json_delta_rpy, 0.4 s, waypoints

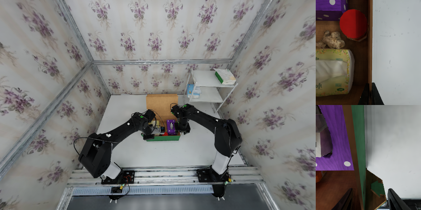R 256 -121 82, -17 -3 -98, 1 -100 2, 54. L 230 88 88, -3 -32 -95, -100 -1 4, 3. Camera -56 59 788, 64 -1 -77, -2 -100 1

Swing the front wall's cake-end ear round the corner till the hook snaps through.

{"right": {"position": {"x": 0.3, "y": 0.1, "z": 6.5}, "rotation": {"roll": 1.1, "pitch": -1.8, "yaw": 0.0}}, "left": {"grip": 0.00}}
